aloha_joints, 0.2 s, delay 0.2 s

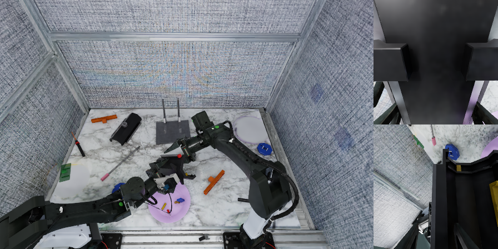R joints 29 98 82 -47 -62 72, 263 6 233, -22 88 -42, -56 -47 -68, 47. L joints -60 72 23 41 -15 41, 228 1 193, 71 -69 -12, -57 -47 -68, 84. Camera -126 -51 887, 65 -1 -76, -1 -100 1
[-1.045, 1.255, 0.405, 0.712, -0.270, 0.714, 0.88, 0.501, 1.709, 1.436, -0.814, -1.081, 1.263, 0.50]

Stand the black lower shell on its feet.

[-1.045, 1.255, 0.405, 0.712, -0.270, 0.714, 0.45, 0.500, 1.714, 1.444, -0.813, -1.060, 1.277, 0.49]
